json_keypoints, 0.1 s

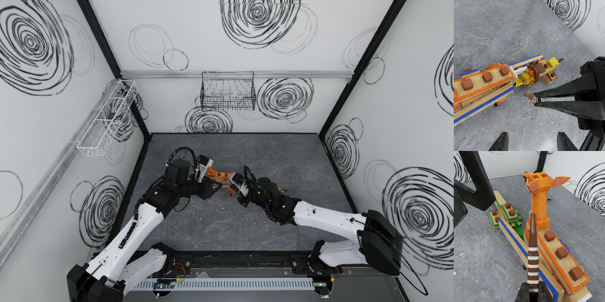R 256 34 194, 58 72 -38, 81 -56 18, 8. L 239 103 244, 45 -73 -52, -63 -67 40, 40. Camera -126 65 886, 64 -1 -77, 0 -100 1
{"right": {"points": [186.2, -52.8, 238.9, 244.8, 41.5, 191.2, 267.4, 25.9, 196.3]}, "left": {"points": [185.0, 190.1, 306.2, 220.0, 82.5, 256.2, 257.5, 122.6, 232.1]}}

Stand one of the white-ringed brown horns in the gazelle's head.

{"right": {"points": [188.6, -56.4, 246.3, 256.3, 34.7, 206.0, 271.9, 22.6, 210.0]}, "left": {"points": [189.2, 186.7, 314.6, 228.1, 79.1, 267.5, 266.2, 120.0, 244.4]}}
